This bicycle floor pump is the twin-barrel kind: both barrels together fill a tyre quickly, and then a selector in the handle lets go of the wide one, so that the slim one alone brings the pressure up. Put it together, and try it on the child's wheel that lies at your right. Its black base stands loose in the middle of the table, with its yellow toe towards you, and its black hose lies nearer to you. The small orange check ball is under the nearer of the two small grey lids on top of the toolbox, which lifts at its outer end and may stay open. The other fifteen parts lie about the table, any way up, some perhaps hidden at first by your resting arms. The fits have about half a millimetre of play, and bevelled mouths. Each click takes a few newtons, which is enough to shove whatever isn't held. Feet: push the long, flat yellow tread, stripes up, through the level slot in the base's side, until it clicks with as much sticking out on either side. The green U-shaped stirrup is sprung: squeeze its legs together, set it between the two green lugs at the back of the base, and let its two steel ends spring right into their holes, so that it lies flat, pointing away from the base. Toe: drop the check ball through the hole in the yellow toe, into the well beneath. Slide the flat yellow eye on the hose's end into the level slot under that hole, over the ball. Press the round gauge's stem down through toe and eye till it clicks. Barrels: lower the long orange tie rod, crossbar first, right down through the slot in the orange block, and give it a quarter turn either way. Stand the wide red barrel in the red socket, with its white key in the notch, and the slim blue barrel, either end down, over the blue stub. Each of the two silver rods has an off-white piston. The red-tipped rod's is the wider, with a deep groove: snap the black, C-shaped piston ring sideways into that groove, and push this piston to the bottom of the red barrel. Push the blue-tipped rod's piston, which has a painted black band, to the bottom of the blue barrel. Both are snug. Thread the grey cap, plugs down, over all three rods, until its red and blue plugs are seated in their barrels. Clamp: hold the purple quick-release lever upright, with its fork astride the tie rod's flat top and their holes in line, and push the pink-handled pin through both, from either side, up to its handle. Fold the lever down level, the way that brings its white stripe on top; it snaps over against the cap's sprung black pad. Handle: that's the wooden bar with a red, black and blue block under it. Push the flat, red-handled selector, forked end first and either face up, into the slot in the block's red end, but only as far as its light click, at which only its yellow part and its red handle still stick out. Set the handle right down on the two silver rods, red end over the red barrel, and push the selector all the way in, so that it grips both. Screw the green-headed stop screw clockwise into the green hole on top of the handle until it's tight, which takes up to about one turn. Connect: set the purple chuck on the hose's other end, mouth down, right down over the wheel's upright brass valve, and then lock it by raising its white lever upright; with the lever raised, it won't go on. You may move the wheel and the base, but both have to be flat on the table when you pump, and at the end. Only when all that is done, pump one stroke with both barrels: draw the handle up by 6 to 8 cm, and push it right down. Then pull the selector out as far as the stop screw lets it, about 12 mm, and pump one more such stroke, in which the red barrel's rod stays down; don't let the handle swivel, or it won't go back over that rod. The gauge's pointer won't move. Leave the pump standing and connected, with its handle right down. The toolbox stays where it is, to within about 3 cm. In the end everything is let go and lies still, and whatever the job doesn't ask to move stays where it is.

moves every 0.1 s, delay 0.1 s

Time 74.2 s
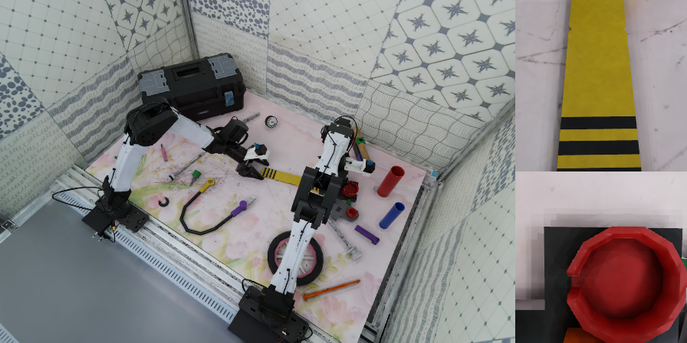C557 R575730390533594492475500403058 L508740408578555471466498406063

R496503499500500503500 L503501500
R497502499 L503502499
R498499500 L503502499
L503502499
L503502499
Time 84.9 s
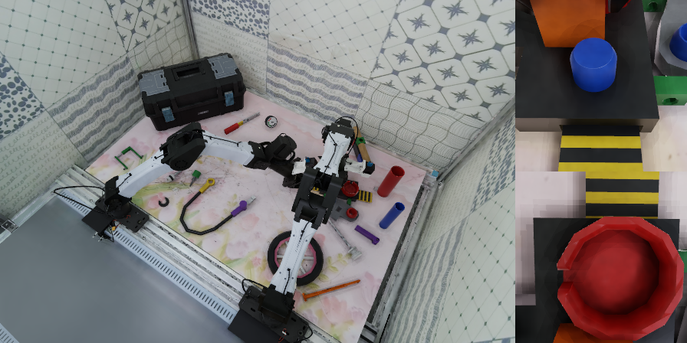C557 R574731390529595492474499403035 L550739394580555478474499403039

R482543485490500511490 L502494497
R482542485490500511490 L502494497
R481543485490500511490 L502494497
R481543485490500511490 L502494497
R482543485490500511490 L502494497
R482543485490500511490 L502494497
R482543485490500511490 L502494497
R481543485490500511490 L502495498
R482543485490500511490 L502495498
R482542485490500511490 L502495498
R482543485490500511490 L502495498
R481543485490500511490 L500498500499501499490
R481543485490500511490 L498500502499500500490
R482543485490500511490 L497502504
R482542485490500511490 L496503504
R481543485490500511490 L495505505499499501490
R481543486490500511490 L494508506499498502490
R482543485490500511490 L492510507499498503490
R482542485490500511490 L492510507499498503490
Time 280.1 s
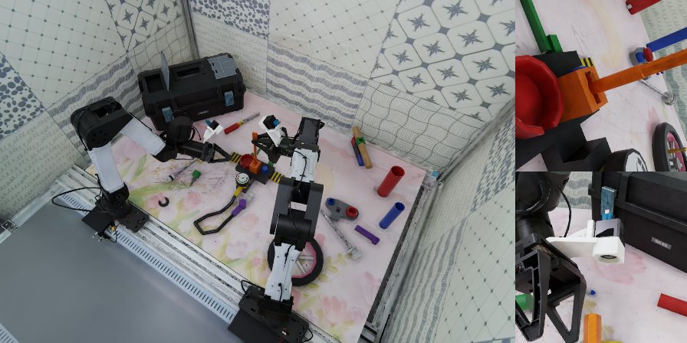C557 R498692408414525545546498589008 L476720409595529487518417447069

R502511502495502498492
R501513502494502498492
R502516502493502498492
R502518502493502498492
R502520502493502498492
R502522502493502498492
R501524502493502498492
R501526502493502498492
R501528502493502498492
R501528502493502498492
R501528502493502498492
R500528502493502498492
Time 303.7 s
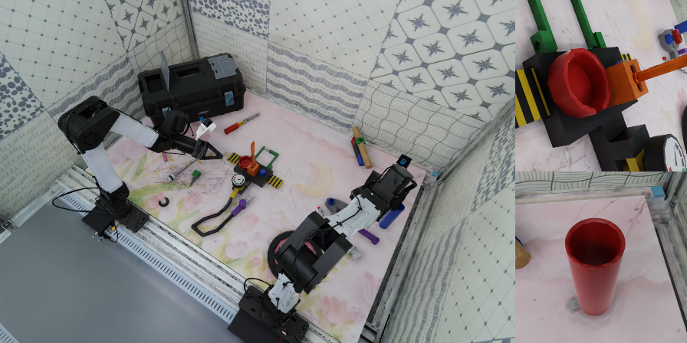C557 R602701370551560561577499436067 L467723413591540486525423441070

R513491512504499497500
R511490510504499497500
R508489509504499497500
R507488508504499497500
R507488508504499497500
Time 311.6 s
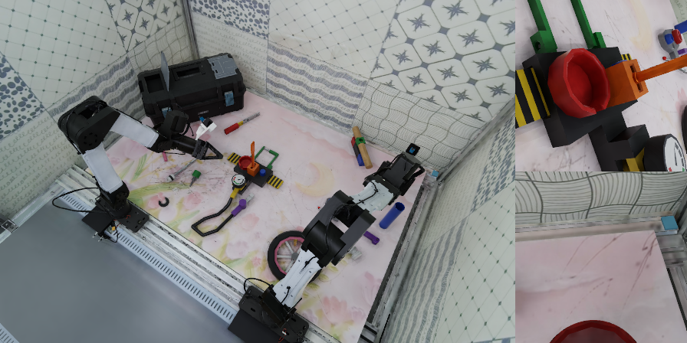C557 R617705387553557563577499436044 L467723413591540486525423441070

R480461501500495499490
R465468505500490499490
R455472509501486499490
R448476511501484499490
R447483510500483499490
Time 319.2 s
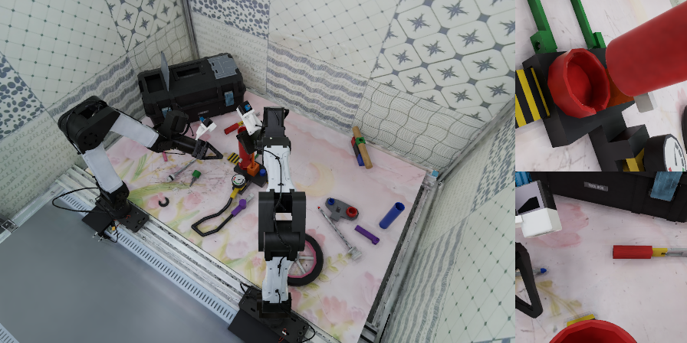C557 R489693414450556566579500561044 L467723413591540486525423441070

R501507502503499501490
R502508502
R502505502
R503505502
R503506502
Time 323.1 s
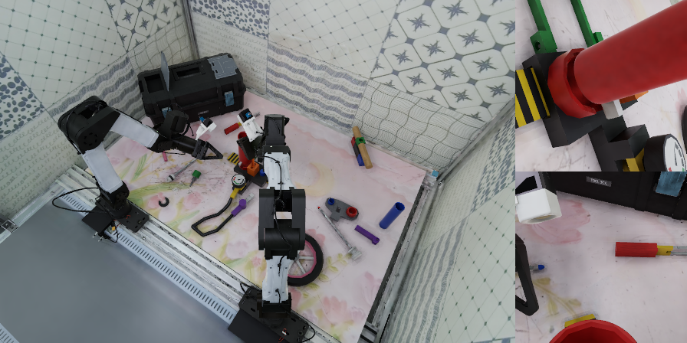C557 R489699414448553567579499562044 L467723413591540486525423441070

R501511500
R501510500
R500510500
R500513500
R500515500
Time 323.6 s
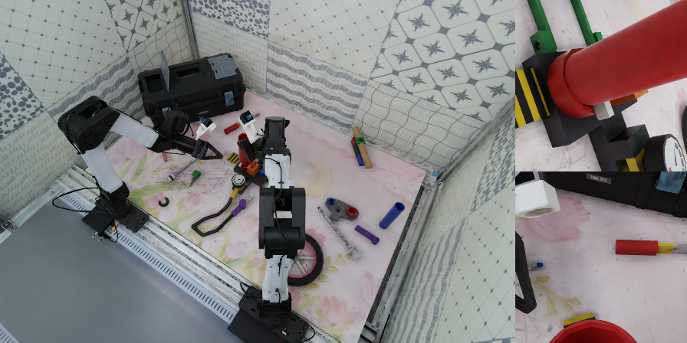C557 R490700414447552567578499562044 L467723413591540486525423441070

R502518501
R502518500497502499490
R502518499496502499490
R503518498495502499490
R503518498495502499490
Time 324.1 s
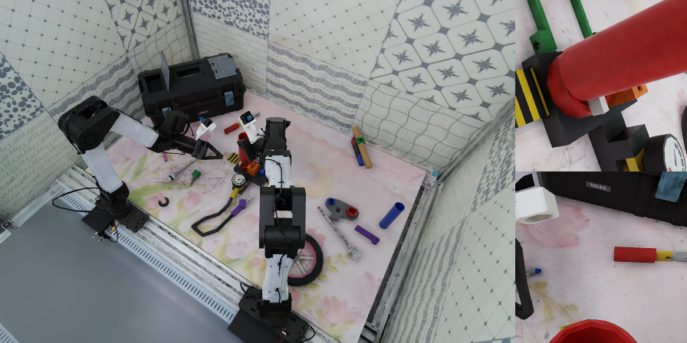C557 R489700415447549569578497563044 L467723413591540486525423441070

R503518497495502499490
R502518497495502498490
R502519497494502498490
R503519496494502498490
R503519497494502498490
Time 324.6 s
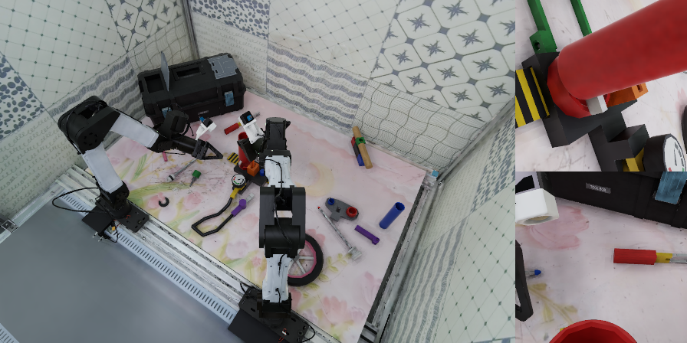C557 R489700416446549569578497563044 L467723413591540486525423441070

R503519497494502498490
R503519497494502498490
R503518497494502498490
R503519497494502498490
R503518497494502498490
R503518497494502498490
R503518497494502498490
R503518497494502498490
R503518497494502498490
R500500500500500500490
R500500500
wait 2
R500497500
R500493499
R499493498497500499490
R497493496494501498490
R498494496494501498490
R497496496496501499490
R497497497
R497498498
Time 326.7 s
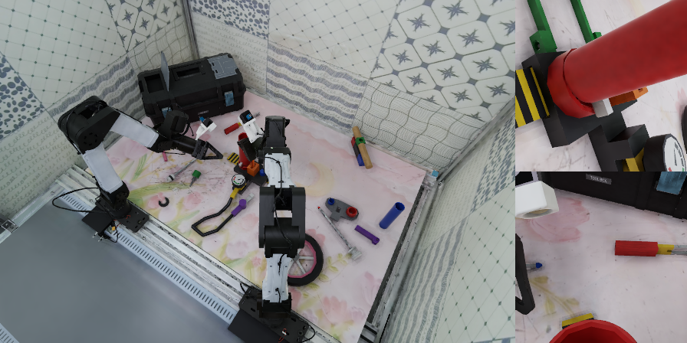C557 R489700415448553567578498562044 L467723413591540486525423441070

R497498498
R497498498
R497498498
R497498498
R498498498
R498498498
R498498498
R498498498
R497499496498500500490
R497501495497500501490
R497502494496499501490
R497504493495499502490
R497504493495499502490
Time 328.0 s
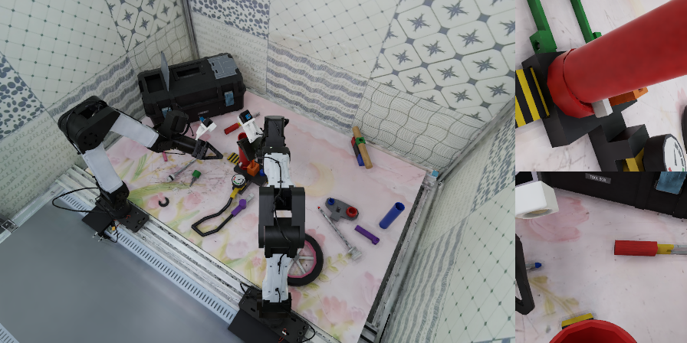C557 R489700415448553567578498562044 L467723413591540486525423441070

R497504493495499502490
R497504493496499502490
R497504493496499502490
R497504493496499502490
R497504493496499502490
R497504493496499502490
R497504493496499502490
R497504494496499501490
R497503494496499501490
R498503494496499501490
R498503494497499501490
R498503495497499501490
R498503495497499501490
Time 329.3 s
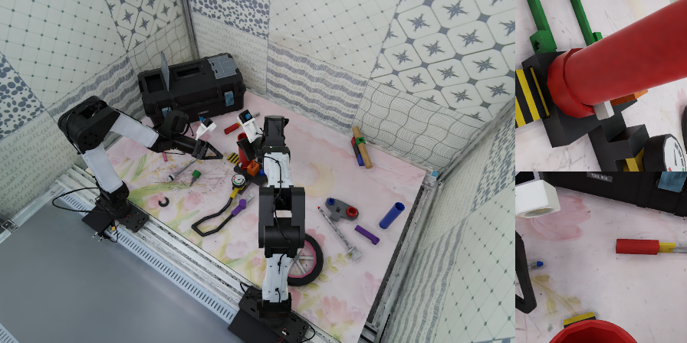C557 R489700415448554566578499562044 L467723413591540486525423441070

R501503495497500501490
R504504496497501500490
R504504496497501500490
R505504496497502500490
R506505497497502499490
R506505497497502499490
R506505497497502499490
R506505497497502499490
R506505497497502499490
R506505497497502499490
R506505497497502499490
R504504497
R501502499
R500497503
R500492506505500501490
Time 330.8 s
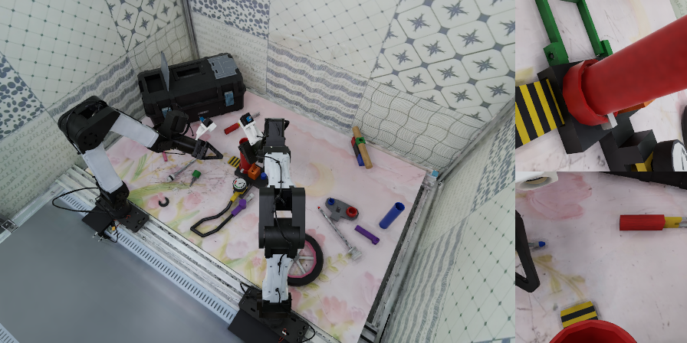C557 R490704412450560563580503560044 L467723413591540486525423441070

R500491507506499501490
R500491507506499501490
R499491507506499501490
R499491507506499501490
R499490507506499501490
R499490507506499501490
R498491507506499501490
R498491507506499501490
R499491507506499501490
R499491507506499501490
R499490507506499501490
R499491507506499501490
R499490507506499501490
R499490507506499501490
R498491507506499501490
R498490507506499501490
R499490507506499501490
R499491507506499501523
R499491507506499501523
R498490507506499501521
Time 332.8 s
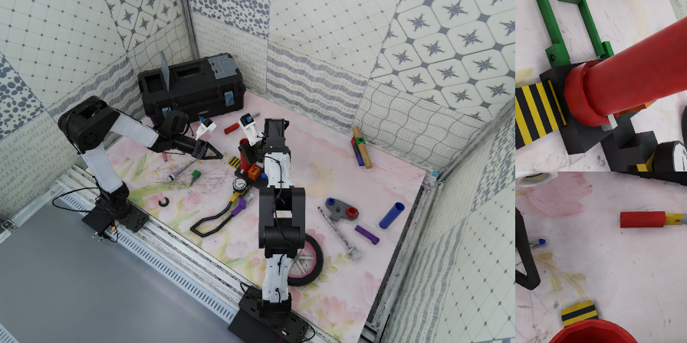C557 R490706411450562561580505560064 L467723413591540486525423441070

R499484512510499500500
R499480516513499500500
R500480516513499500500
R500480516513499500500
R500480516513499500500
R499480516513499500500
R500480517513499500500
R499480516513499500500
R500480516513499500500
R499480516513499500500
R500480516513499500500
R499480516513499500500
R500480516513499500500
R499480516513499500500
R500480516512499500500
R499480516512499500500
R500480516512499500500
R499480516512499500500
R499480516512499500500
R499480516512499500500
R500480516512499500500
R500480516512499500500
R500480516512499500500
R499480516512499500500
R499466514512499500500
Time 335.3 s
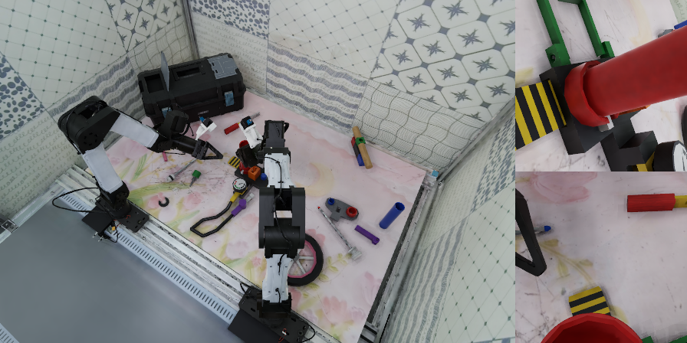C557 R490707410450563560580506560065 L467723413591540486525423441070

R499452511512499500500
R500438507511499500500
R502425504512499500500
R507418495512499500500
R512419487510500500500
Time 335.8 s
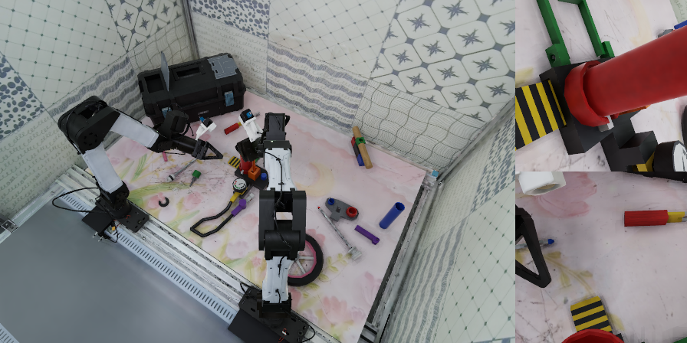C557 R491694410451562561580505559065 L467723413591540486525423441070

R524438481507504501500
R531456479505508501500
R533472479503510501500
R534482480502512501500
R535487482501514501500
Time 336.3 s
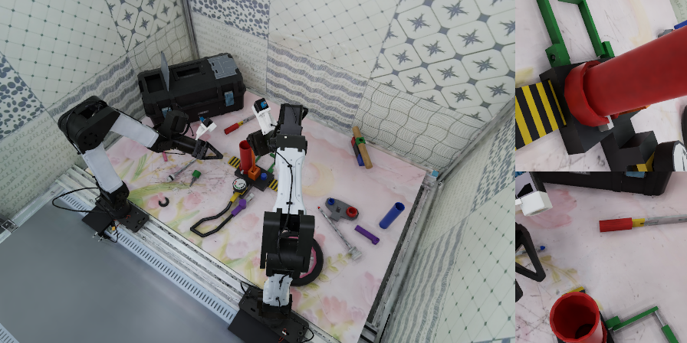C557 R503681401458562566586506550065 L467723413591540486525423441070

R538488483502515501500
R540486484502516500500
R541484484503516500500
R540484485503516499500
R540486484503516499488
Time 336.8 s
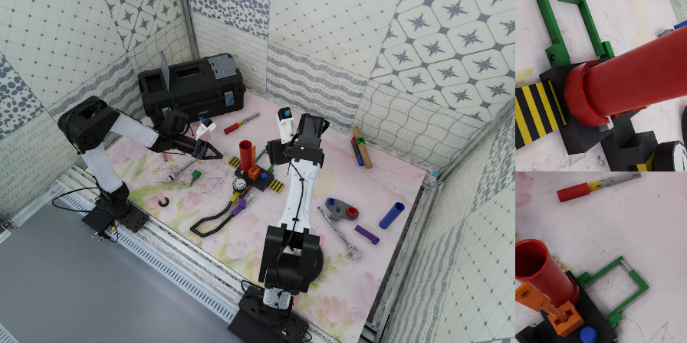C557 R520682392471566569595511530065 L467723413591540486525423441070

R540487484502516499488
R540487484502516499493
R541488485502516499500
R541490484502516498500
R541491484502516498500
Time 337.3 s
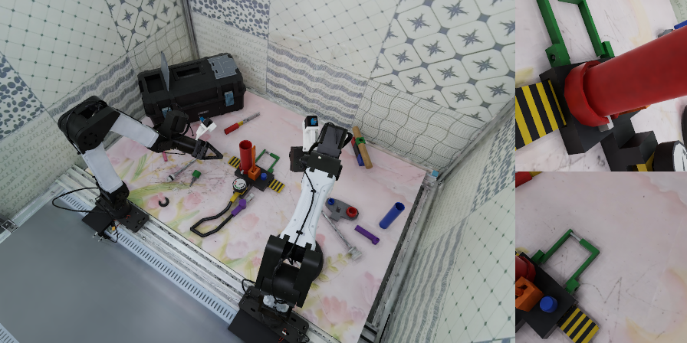C557 R536683384485570570599513507054 L467723413591540486525423441070

R541492484502516498500
R541492484502516497500
R541493485501516497500
R541494485501516497500
R542495485501516497500
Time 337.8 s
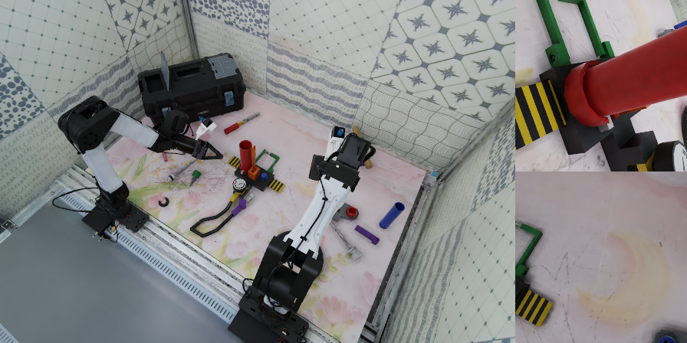C557 R552686375500575567598514485054 L467723413591540486525423441070

R543497486501515497500
R544499486501515497500
R544502487500515497500
R545506488500516497500
R533503495501511497500
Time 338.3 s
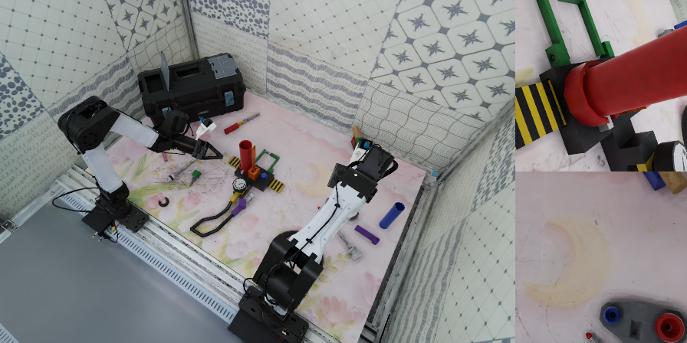C557 R567689366513578561592514463054 L467723413591540486525423441070

R534503495501511496500
R538503494501512496500
R546506491500514496500
R538502495501511495500
R539498497501511494500
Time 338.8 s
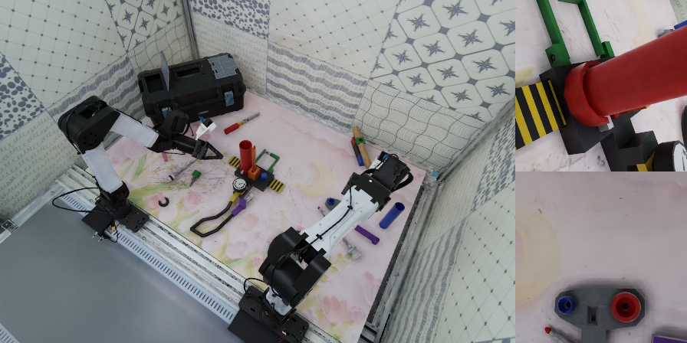C557 R578695359519583553584514448054 L467723413591540486525423441070

R542495496502512493500
R548495495502514493500
R543493497503512492500
R540490500503510491500
R536487503504508491500
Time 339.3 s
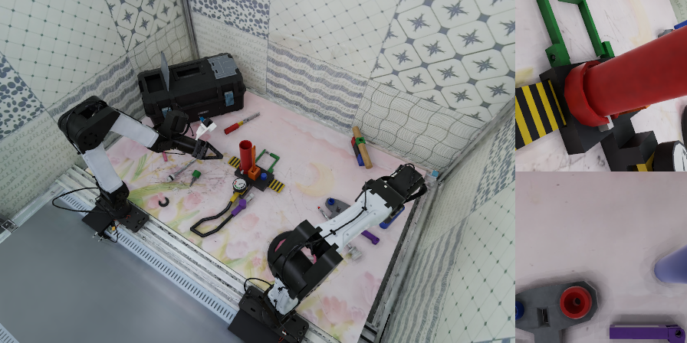C557 R588700353525586545575512435054 L467723413591540486525423441070

R536487503504508491500
R535487503504507491500
R532487504504506491500
R529486506504505491500
R527485507504504491500
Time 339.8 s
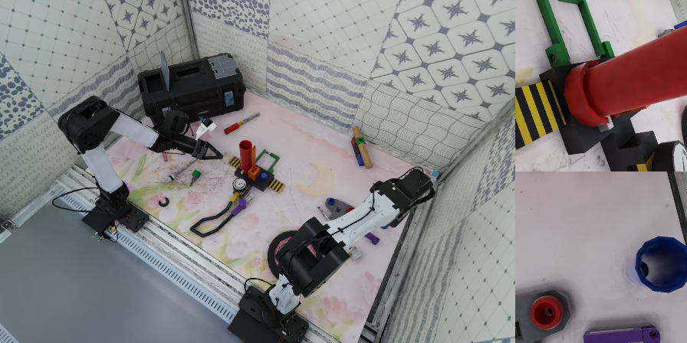C557 R594702351529587541570510429054 L467723413591540486525423441070

R527486506504504491500
R527486506504504492500
R526486506504504492500
R523486507505503492500
R520485508505502492500
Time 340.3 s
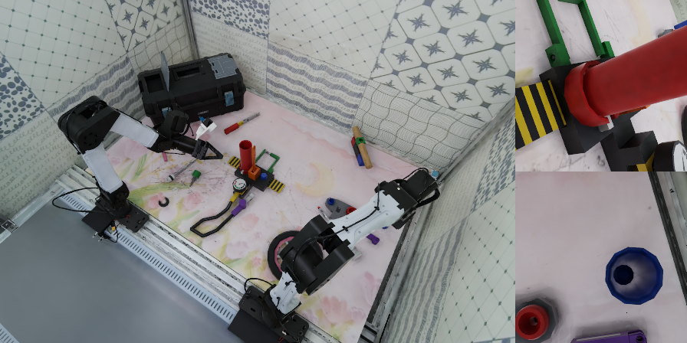C557 R597702350530587539567509426054 L467723413591540486525423441070

R518485509505501492500
R518485509505501492500
R517485509505500491500
R517485509505500491500
R517485510505500491500
R517485509504500492500
R517485509504500492500
R517485509504500492500
R517486509504500492500
R516486509504500492500
R516486509504500492500
R516486509504500492500
R516486509505500492500
R516486509505500492500
R515487509504500493500
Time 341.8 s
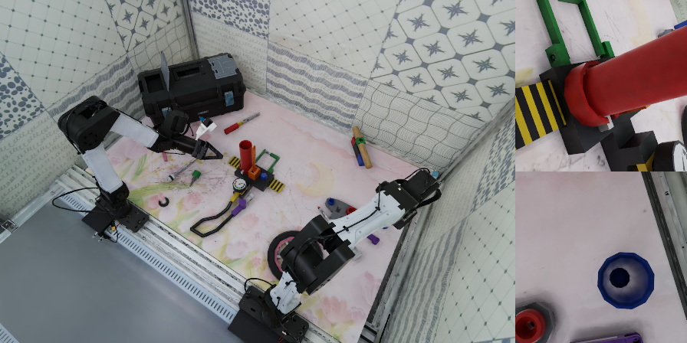C557 R598702350532586539567509426054 L467723413591540486525423441070

R514487508504500493500
R514488508504500493500
R513488507504500494500
R513489507504500494500
R512489507503500494500
R512489507503500494500
R512489507504500494500
R512489507504500494500
R514494506500500494500
R518504503495501494500
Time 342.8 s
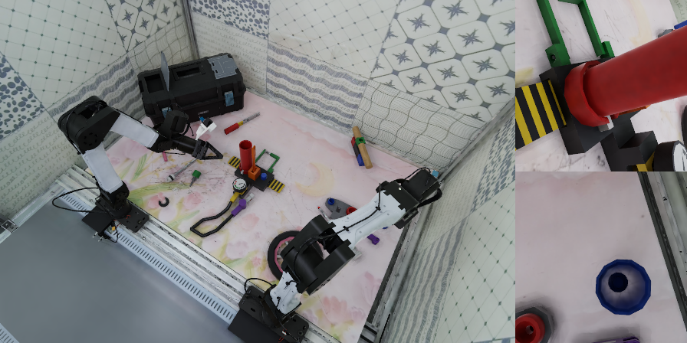C557 R599702350533586539566508426054 L467723413591540486525423441070

R520509502492501494500
R517506502493500495500
R512499502496499495500
R509492505500499494500
R508490506501498494500
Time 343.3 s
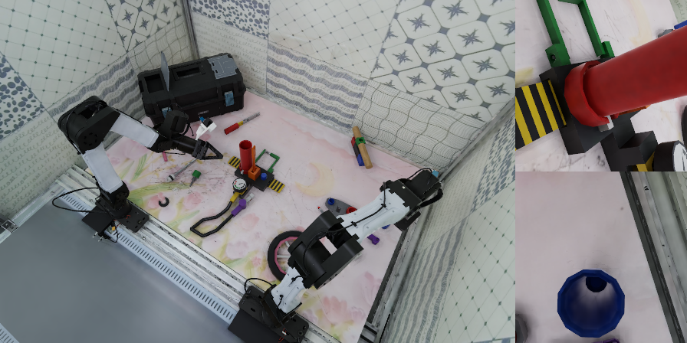C557 R603706348534589530564501424054 L467723413591540486525423441070

R507490507502498495500
R507490507502498495500
R507490507502498495500
R507490507502498495500
R507490507502498495500
R507490507502498495500
R507490508502498495500
R506491507502499495500
R505493506502499496500
R504494505502499496500
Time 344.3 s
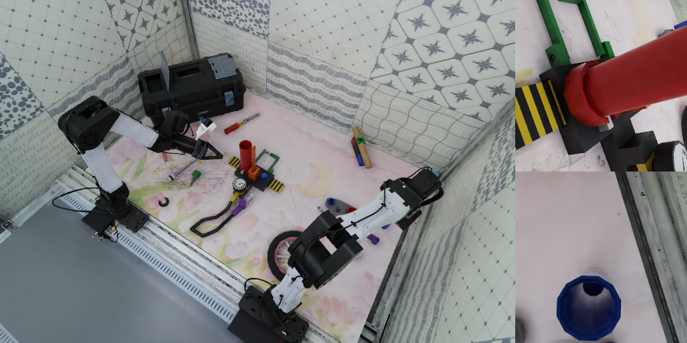C557 R603705349535589531565500424054 L467723413591540486525423441070

R505494505502499497500
R504495505502499497500
R504495505502499497500
R504495505502500497500
R504495504502500497500
R504495505502500497500
R504495505502500497500
R504494505502500497500
R504495505502500497500
R504495505502500497500
R504495505502500497500
R504495505502500497500
R508503508502499497500
R510510510502499497500
R511516510
R510520509
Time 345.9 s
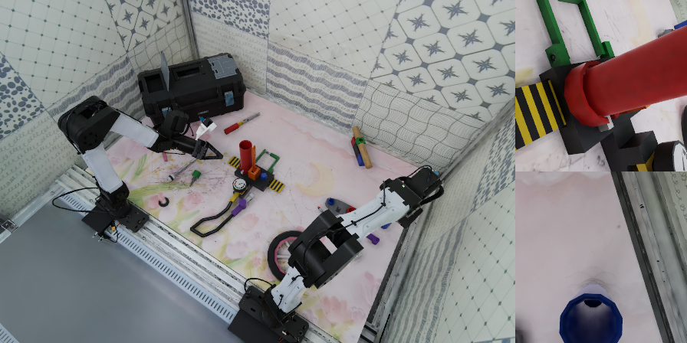C557 R606705351538587532566499425054 L467723413591540486525423441070

R506518506
R504516504
R503514504
R503516503
R502519503
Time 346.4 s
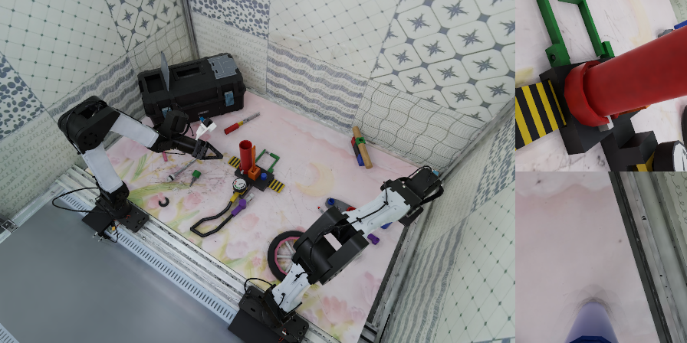C557 R608709353539586533566499425054 L467723413591540486525423441070

R501516502
R501516501
R501516501
R500516501
R499515500
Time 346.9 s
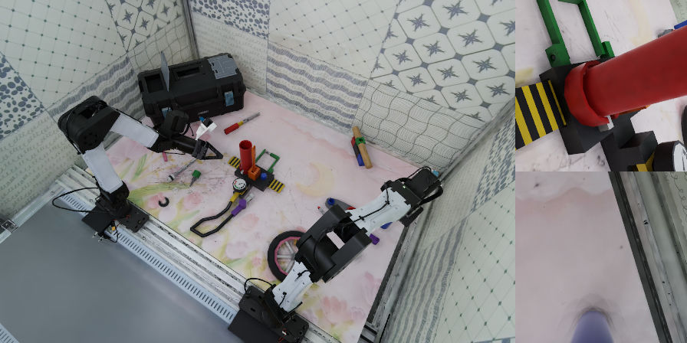C557 R609711354539586533566499425054 L467723413591540486525423441070

R498512499
R497512499
R497512498
R497512498
R497512498
R497512498
R497512498
R497512498
R497512498
R497512498
R497512498
R497511498
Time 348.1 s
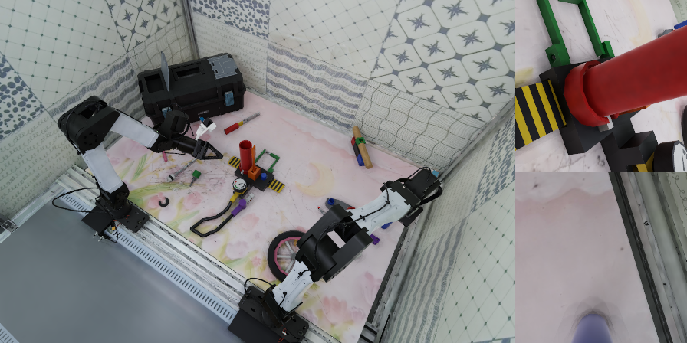C557 R609712354539586533566499425054 L467723413591540486525423441070

R498508499
R499503500
hold
hold
R500500500500500500460
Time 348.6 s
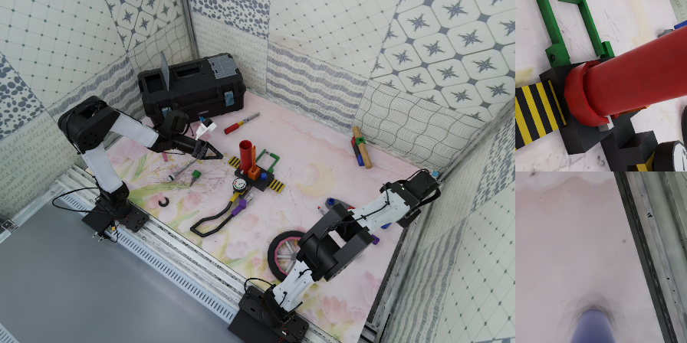C557 R609714354538587532566499425054 L467723413591540486525423441070

R500500500500500500460
R500500500500500500465
R499500500500500500471
R500500500500500500471
R500500500500500500471
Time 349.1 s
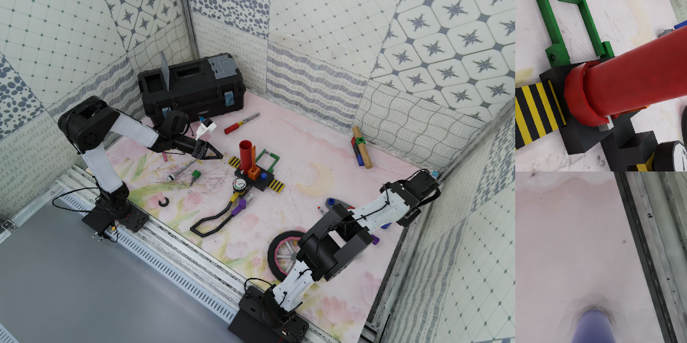C557 R609714354538587532566499425030 L467723413591540486525423441070

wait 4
R500485499 L506496491504498503500
R500470499 L513493482509495505500
R500463498 L514492480511494506500
R501458499 L514491481514490508500
R499462498 L514493485516486511500
R484466502500495501490 L513495485516484512500
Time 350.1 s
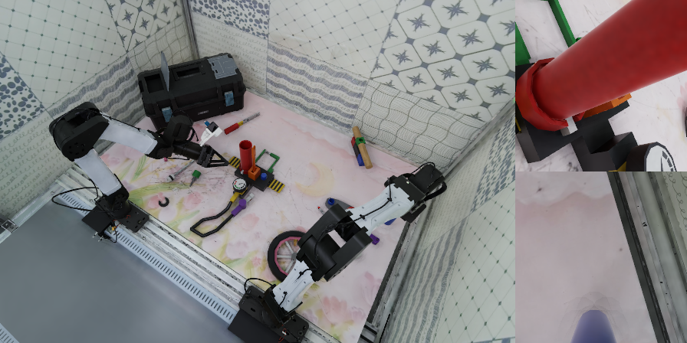C557 R610706355538587532566499425030 L474718402589546494529435430070

R471468508500490500490 L512497487516483512500
R464470512500486500490 L508499497514482511500
R458466515502483499490 L508497501514482511500
R456464515503482499490 L510490501515483509500
R457466513503482499490 L511486499515484508500
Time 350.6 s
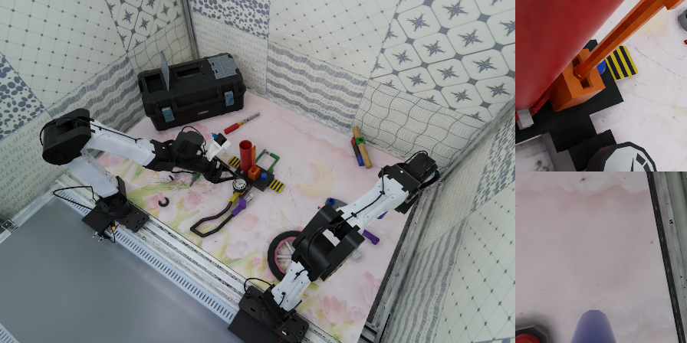C557 R599700360532588536576499435030 L480717392582557511543453423070

R454472513502480499490 L511486497516484508500
R452477514502480500490 L510489497516483509500
R454480512502481500490 L508493498515484509500
R453483512502480500490 L502500505511486508500
R453484512502480500490 L496504512507488506500
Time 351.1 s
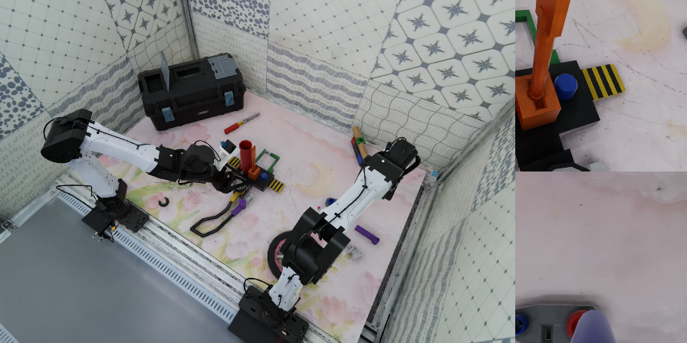C557 R584695367523588542589499455030 L487712384576559528552470420070

R456485511502481500490 L494504514504491504500
R454486512502480500490 L496502511503493502500
R453487512503480501490 L498501509502495501500
R455488511503481501490 L499501508502495501500
R455488512503481501490 L499501507502495501500
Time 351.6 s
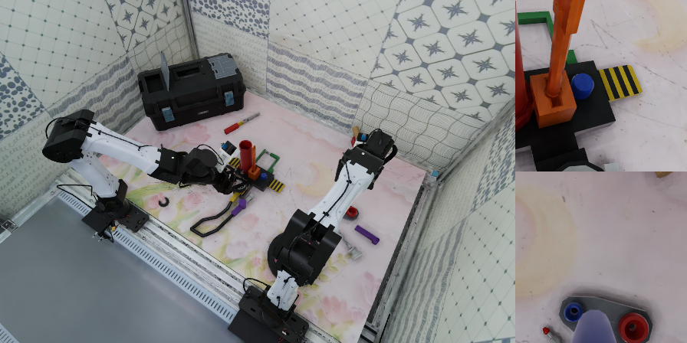C557 R568695374512588546597499477030 L485712386573560532556474421070

R454488512503480500490 L499501507501496501500
R456488511503481500490 L499501507501496501500
R455489511503480501490 L499501507501496501500
R455489511503480501490 L500501506501496501500
R457489510503482501490 L500501506501496501500
